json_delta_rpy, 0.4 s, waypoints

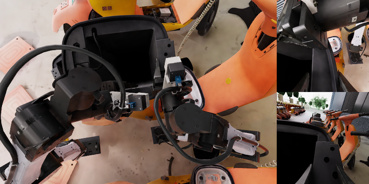R 224 -130 945, 100 -3 -3, -3 -99 17, 38. L 148 -37 901, 18 -83 -53, -94 1 -34, 46. Camera 51 2 1321, 24 -11 -96, -15 -98 8

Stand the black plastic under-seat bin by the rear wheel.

{"right": {"position": {"x": 9.1, "y": 27.9, "z": 54.8}, "rotation": {"roll": -6.5, "pitch": -5.8, "yaw": 6.3}, "grip": 0.00}, "left": {"position": {"x": 4.0, "y": 7.4, "z": 55.8}, "rotation": {"roll": -10.4, "pitch": -7.9, "yaw": 2.6}, "grip": 0.01}}
